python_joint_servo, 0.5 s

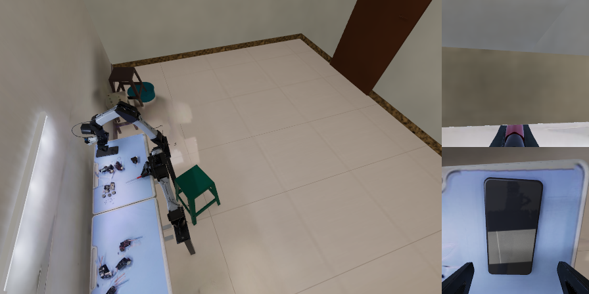R joints -13 114 89 -57 1 -11, 395 -404 231, 13 -4 -99, -5 -100 3, 92. L joints -86 132 90 -51 -57 84, 172 -87 193, 84 10 -54, -13 99 -3, 13. Camera -94 800 1466, -20 -59 -79, -95 32 0
right.servo_j([-0.230, 1.993, 1.546, -0.991, 0.009, -0.185])
right.gripper.move(0.092)
left.servo_j([-1.493, 2.304, 1.568, -0.896, -1.001, 1.467])
left.gripper.move(0.013)

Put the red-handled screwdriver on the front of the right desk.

right.servo_j([-0.233, 2.005, 1.581, -0.987, -0.020, -0.125])
left.servo_j([-1.497, 2.335, 1.585, -0.895, -0.988, 1.502])
left.gripper.move(0.041)
